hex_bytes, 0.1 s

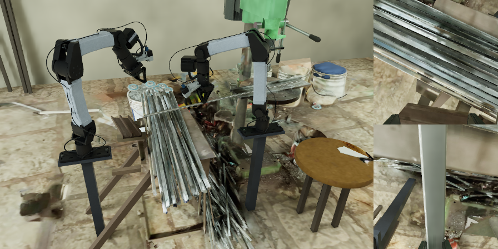R 83 627 1305, 5 100 -4, -42 6 91, 13. L -211 518 1308, 39 87 29, 61 -1 -79, 60. Camera 686, 0 50 86, 100 0 0

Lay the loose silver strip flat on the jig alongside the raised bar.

7B985380D800800800FFF8248238657DF7FC83D690
